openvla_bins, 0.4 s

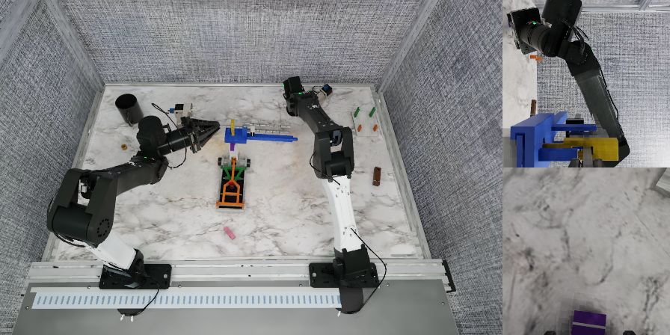R 255 -209 1148, 59 -4 81, 59 71 -39, 40. L -103 -120 863, 90 -37 23, 3 -48 -88, 8. Camera 923, 2 -48 -87

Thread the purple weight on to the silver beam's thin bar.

129 129 135 128 129 129 111 128 128 128 128 128 128 22
